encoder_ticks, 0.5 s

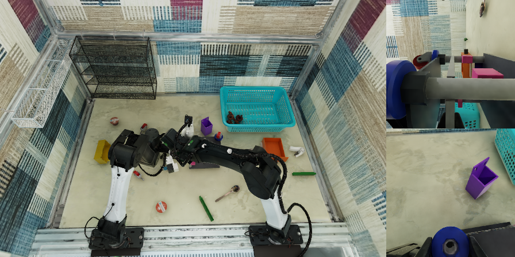R joints 55 117 91 -33 45 49, 377 25 130, 77 -11 -62, -13 -99 2, 37. L joints -19 135 57 81 83 91, 338 15 83, -20 -98 1, 5 -2 -100, 6. Camera -168 33 982, 57 -3 -82, -2 -100 1
2674,3384,3085,1669,2561,2604,37,1834,3588,2702,2972,2993,3080,6

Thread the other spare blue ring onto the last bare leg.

2675,3378,3086,1672,2561,2602,30,1837,3588,2703,2955,2985,3073,0
